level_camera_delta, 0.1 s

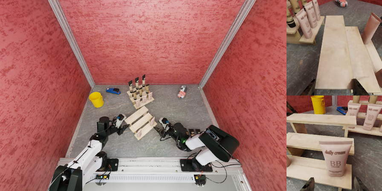R 112 802 368, -76 29 58, 61 2 79, 56. L -115 776 371, 68 43 59, 65 0 -76, 51. Camera 894, 1 78 63, 100 -1 0

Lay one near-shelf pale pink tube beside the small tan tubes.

R499494502502500501501 L500500500500500500492
